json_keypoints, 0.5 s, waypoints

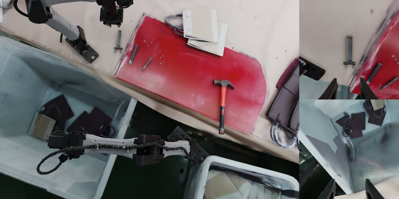R -305 -5 82, -11 15 -98, 7 99 14, 47. L 177 279 114, -1 1 -100, 65 -76 -1, 38. Camera -80 -195 990, 12 11 -99, 68 -73 0
{"right": {"points": [-291.6, -23.3, 200.0, -307.0, -38.3, 77.3, -302.4, 27.8, 86.9]}, "left": {"points": [178.3, 277.8, 233.6, 195.8, 256.7, 113.3, 158.2, 301.1, 114.1]}}

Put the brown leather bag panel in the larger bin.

{"right": {"points": [-284.5, -32.1, 218.1, -300.9, -47.2, 95.4, -296.1, 19.9, 105.4]}, "left": {"points": [177.9, 277.9, 233.6, 195.6, 256.8, 113.2, 157.9, 301.3, 114.0]}}
